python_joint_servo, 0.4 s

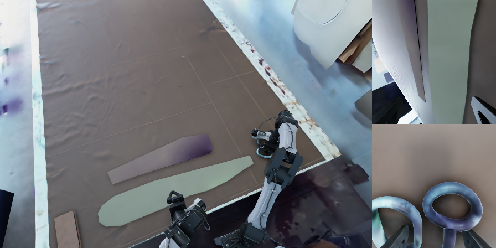R joints -45 142 123 -71 1 -87, 339 -565 18, -1 1 -100, 67 -74 -2, 69. L joints -64 81 43 -22 -41 40, 238 7 103, 76 -3 -65, -65 5 -76, 91. Camera 68 22 1063, 47 -18 -86, -36 -93 0
right.servo_j([-0.784, 2.473, 2.144, -1.245, 0.010, -1.527])
right.gripper.move(0.069)
left.servo_j([-1.119, 1.420, 0.746, -0.388, -0.723, 0.701])
left.gripper.move(0.091)

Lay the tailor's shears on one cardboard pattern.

right.servo_j([-0.784, 2.472, 2.150, -1.255, 0.010, -1.536])
right.gripper.move(0.049)
left.gripper.move(0.092)
